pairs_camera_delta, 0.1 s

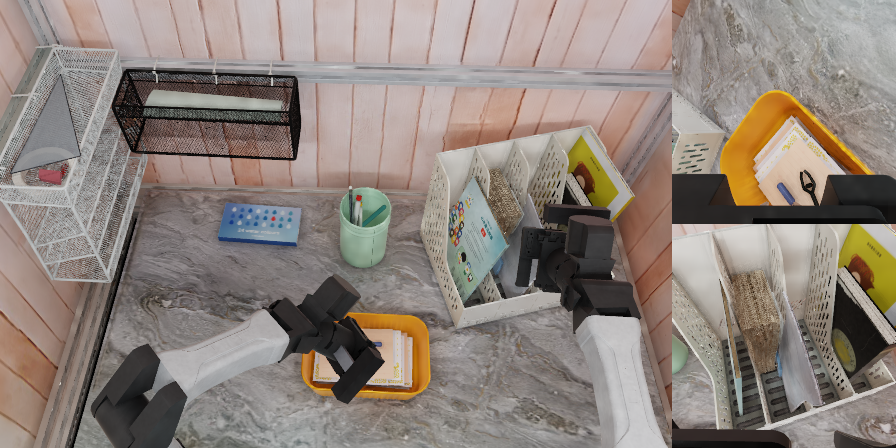R 361 84 1032, 6 -25 97, 100 6 -4, 74. L 51 225 1087, 65 46 61, -64 76 11, 21. Camera 1134, 0 -57 -82

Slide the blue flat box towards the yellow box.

R: position x=+0 y=+0 z=+0 rotation rx=-0.1 ry=+0.0 rz=+0.0 | L: position x=-7 y=+3 z=+7 rotation rx=-1.2 ry=-1.0 rz=-2.0 grip=-21
